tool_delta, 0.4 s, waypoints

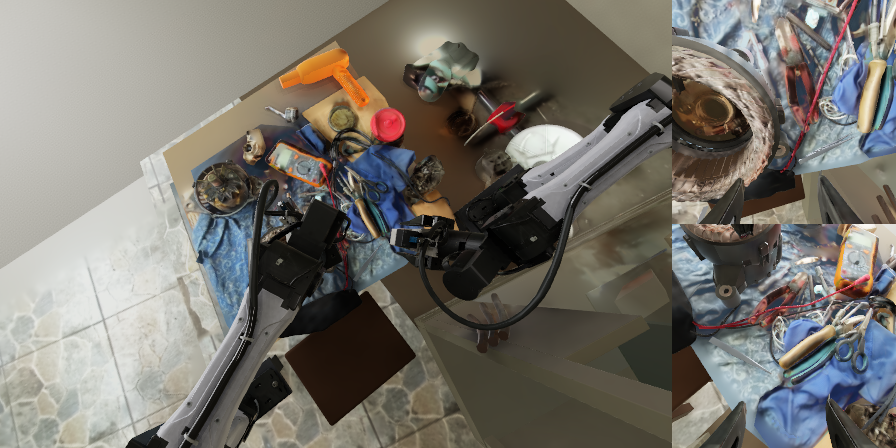R 144 654 104, -66 71 24, 14 -19 97, 56. L -39 644 73, 8 97 21, 88 -17 43, 49. Camera 780, 0 98 20, 100 0 0

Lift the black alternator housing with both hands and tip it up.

R500443522505512497499 L529497481503497472501
